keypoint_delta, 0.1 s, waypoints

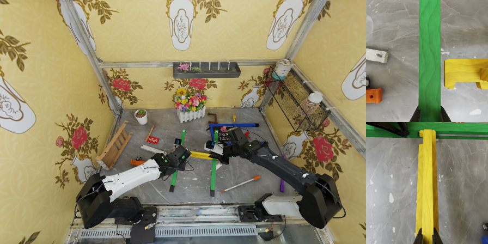R 137 722 385, -67 72 20, 18 -11 98, 10. L -39 754 375, 11 82 57, 98 -1 -19, 20. Camera 889, -1 76 65, 100 1 0

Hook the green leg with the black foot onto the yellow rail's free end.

R499499500504501511500502492 L502492501480498507519498500
